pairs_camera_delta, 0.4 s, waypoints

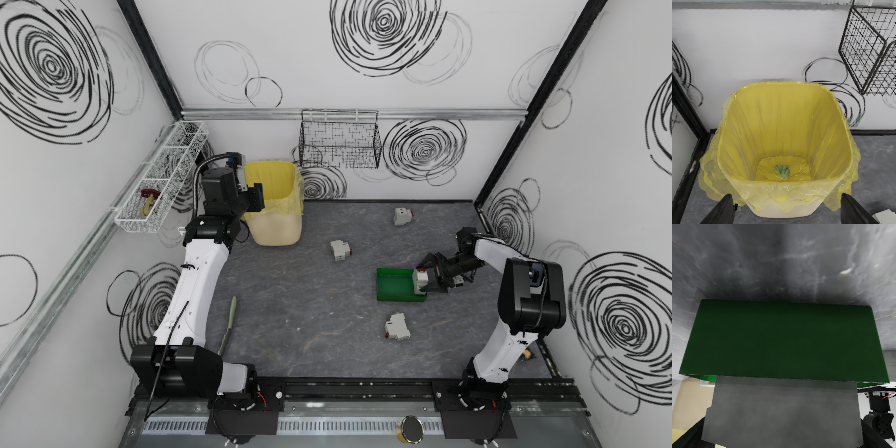R 286 179 912, -69 44 58, -3 78 -63, 73. L -238 -99 756, 1 -47 88, 100 1 -1, 59. Camera 888, 0 -65 -76

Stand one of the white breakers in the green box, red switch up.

R: position x=-1 y=+14 z=+13 rotation rx=-0.1 ry=+0.1 rz=+0.0 grip=-42 | L: position x=+0 y=+0 z=+0 rotation rx=+0.1 ry=+0.0 rz=+0.0 grip=-1
